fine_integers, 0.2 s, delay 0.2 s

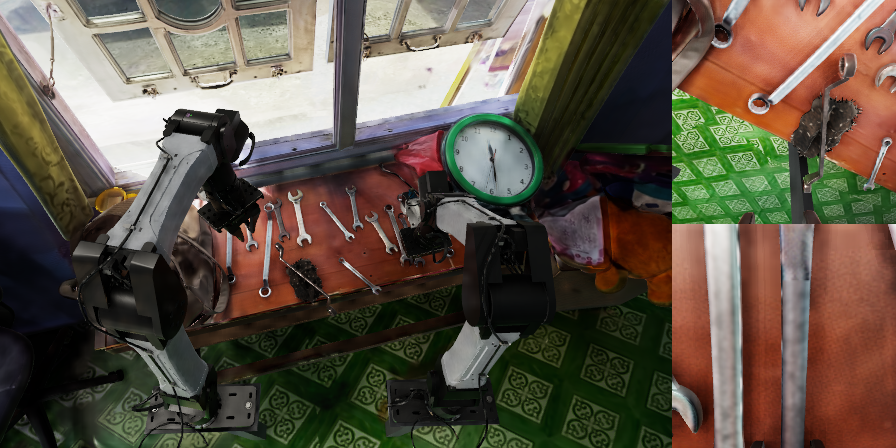R 329 -220 16, 17 5 -98, 23 -97 -1, 22. L 285 146 187, -12 -13 -98, 71 -70 0, 23. Camera -99 -10 848, 52 -2 -86, -3 -100 1
32866,-21982,1579,-30787,-3614,-2757,2194,28514,14570,18651,28222,11826,-2503,2334

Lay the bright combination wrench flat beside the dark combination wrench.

35842,-16005,7968,-30471,-5363,-2955,2214,28514,14570,18652,28222,11826,-2503,2422
